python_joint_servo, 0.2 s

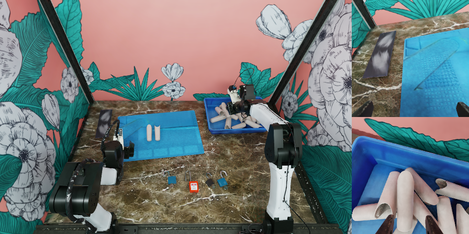R joints 3 131 107 -24 -6 -11, 600 -250 104, 65 15 -74, 27 -96 4, 36. L joints -1 92 22 44 -10 7, 384 329 81, 89 17 -43, 9 -98 -19, 96. Camera -119 64 891, 64 -1 -77, -1 -100 1
right.servo_j([0.060, 2.284, 1.869, -0.427, -0.103, -0.186])
right.gripper.move(0.036)
left.servo_j([-0.021, 1.599, 0.382, 0.767, -0.183, 0.127])
left.gripper.move(0.096)

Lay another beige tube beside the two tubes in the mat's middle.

right.servo_j([0.051, 2.307, 1.886, -0.446, -0.139, -0.205])
right.gripper.move(0.035)
